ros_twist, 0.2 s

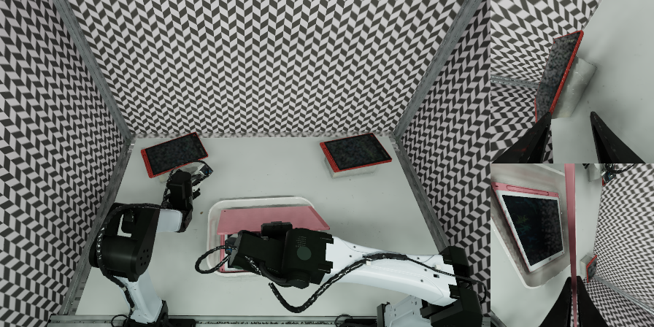R 187 -4 242, 73 5 -68, 68 2 73, 6. L 466 284 87, 89 20 -41, -24 -55 -80, 54. Camera -111 49 882, 63 2 -78, 1 -100 -2

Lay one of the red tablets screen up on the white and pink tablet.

right_twist: {linear: {x: -0.016, y: 0.016, z: -0.018}, angular: {x: -0.03, y: 0.01, z: 0.02}}
right_gripper: {position: 0.000}
left_twist: {linear: {x: 0.002, y: 0.000, z: -0.001}, angular: {x: 0.00, y: 0.00, z: 0.00}}
left_gripper: {position: 0.054}
